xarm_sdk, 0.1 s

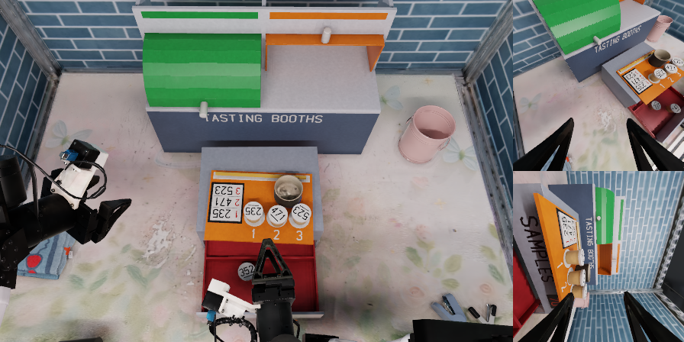R 187 -16 191, 99 11 1, -1 0 100, 67. L 268 250 259, 62 -44 -65, -58 -82 0, 71. Camera 2 -4 867, 45 1 -89, 1 -100 -1
right.set_servo_cartesian([187.5, -16.1, 191.5, 89.7, -0.1, 96.1])
right.set_gripper_position(611)
left.set_servo_cartesian([268.0, 250.1, 258.8, 180.0, -49.8, -35.2])
left.set_gripper_position(647)

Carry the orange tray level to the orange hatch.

right.set_servo_cartesian([185.4, -15.9, 185.8, 89.9, 0.6, 95.8])
right.set_gripper_position(609)
left.set_servo_cartesian([267.9, 250.1, 259.0, 180.0, -49.8, -35.1])
left.set_gripper_position(649)
